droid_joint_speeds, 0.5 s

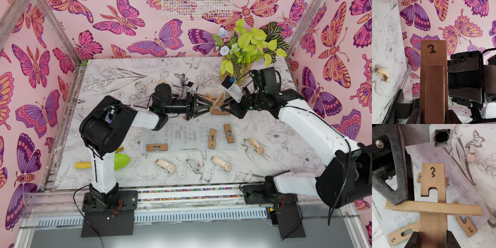R joints 15 73 56 -34 -27 -30, 303 -143 181, 41 59 -70, 82 -57 -1, 27. L joints -35 115 55 59 58 -90, 303 -83 172, -5 -100 0, 1 -1 100, 27. Camera -130 30 825, 48 -3 -88, -4 -100 1

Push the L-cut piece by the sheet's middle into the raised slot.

[0.00, 0.00, 0.00, 0.00, 0.00, 0.00, 0.84, 0.00, 0.00, 0.00, 0.01, 0.00, 0.00, 0.84]
